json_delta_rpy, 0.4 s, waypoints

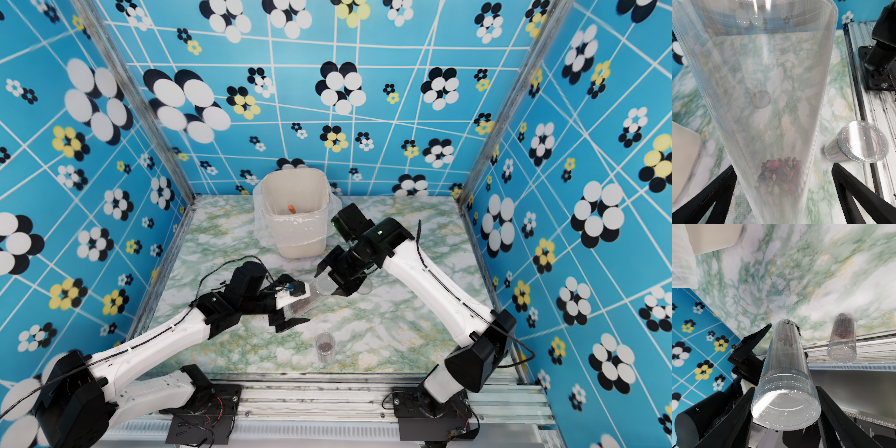R 220 -26 258, -3 54 -84, -57 -70 -43, 55. L 208 41 160, 24 -78 -57, -97 -21 -12, 90. Camera -103 -50 899, 62 0 -78, 1 -100 0

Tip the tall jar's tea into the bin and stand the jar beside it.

{"right": {"rotation": {"roll": 0.0, "pitch": 0.0, "yaw": 0.1}, "grip": 0.52}, "left": {"position": {"x": 8.5, "y": -2.1, "z": 0.9}, "rotation": {"roll": -0.4, "pitch": -0.7, "yaw": 2.6}, "grip": 0.76}}
